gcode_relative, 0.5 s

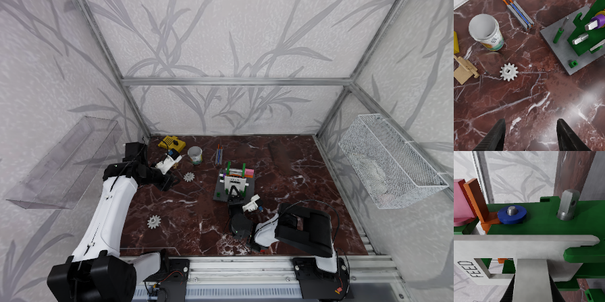R 282 26 127, 100 9 -1, -1 0 -100, 25. L 298 277 212, 43 -37 -82, -65 -76 0, 54. Camera -51 61 800, 64 -1 -77, -1 -100 0

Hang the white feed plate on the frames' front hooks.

T1 G91 G1 X-0.8 Y-0.2 Z-8.4 A-0.4 B0.1 C-0.2 S13.7
T2 G91 G1 X0.0 Y0.0 Z0.0 A0.0 B0.0 C0.0 S54.6
